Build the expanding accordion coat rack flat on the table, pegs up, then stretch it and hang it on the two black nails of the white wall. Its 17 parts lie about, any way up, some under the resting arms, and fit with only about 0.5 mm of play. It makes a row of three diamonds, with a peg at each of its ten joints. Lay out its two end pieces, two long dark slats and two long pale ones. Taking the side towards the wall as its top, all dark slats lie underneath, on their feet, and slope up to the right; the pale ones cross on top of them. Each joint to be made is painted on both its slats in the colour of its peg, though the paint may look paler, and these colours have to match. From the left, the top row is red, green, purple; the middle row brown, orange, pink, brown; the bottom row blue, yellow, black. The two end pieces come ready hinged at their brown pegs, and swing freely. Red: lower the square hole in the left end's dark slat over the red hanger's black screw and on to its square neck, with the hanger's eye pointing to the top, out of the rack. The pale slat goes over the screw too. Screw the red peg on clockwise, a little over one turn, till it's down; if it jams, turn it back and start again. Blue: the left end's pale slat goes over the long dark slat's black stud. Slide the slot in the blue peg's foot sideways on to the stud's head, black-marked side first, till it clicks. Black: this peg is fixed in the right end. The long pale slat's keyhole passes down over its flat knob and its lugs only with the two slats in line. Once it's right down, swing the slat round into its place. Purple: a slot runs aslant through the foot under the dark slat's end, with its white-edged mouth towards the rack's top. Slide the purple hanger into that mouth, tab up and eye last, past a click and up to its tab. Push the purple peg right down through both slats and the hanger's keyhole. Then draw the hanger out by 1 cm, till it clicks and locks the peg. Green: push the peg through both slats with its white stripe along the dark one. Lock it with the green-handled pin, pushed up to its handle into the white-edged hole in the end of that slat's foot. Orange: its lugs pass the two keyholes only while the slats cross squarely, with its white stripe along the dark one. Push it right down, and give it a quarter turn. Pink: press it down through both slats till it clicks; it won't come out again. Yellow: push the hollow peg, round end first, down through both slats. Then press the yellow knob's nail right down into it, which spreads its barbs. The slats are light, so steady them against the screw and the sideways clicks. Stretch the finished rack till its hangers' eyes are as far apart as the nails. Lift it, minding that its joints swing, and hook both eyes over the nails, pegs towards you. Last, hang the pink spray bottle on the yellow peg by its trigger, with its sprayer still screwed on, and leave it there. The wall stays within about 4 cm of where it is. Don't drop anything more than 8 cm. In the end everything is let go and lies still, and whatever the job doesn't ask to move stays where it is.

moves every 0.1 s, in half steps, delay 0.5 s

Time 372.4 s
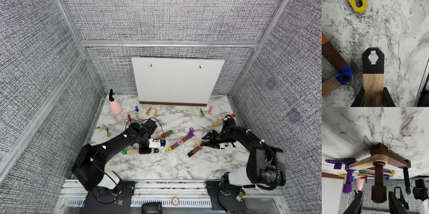C551 R570702339428568513482500402037 L488700326515599494510493401025

L579476509511464501490
L579474509510464499490
L579474509510466499490
L579474511510466499490
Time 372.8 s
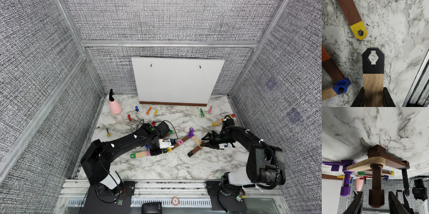C551 R570703338428568512482499402037 L502698324515599497523494403025

L581478508510466498490
L574480508510468498490
L567482510509470496490
L553482513510474498490
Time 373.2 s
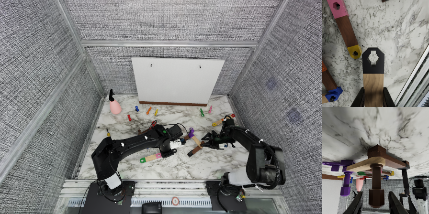C551 R570703338428568512482499402037 L516695322516599500535494406025

L541492516510478498490
L533500516510482499490
L529506517510486499490
L527504518512490497490
